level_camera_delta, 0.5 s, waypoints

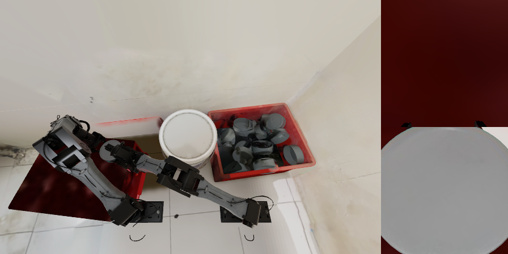R -385 794 215, -68 67 31, 42 0 91, 51. L -511 806 266, 22 97 -11, 42 1 91, 51. Camera 728, 0 90 44, 100 0 0

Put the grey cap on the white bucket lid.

R494502503500500499499 L513494496500500499499
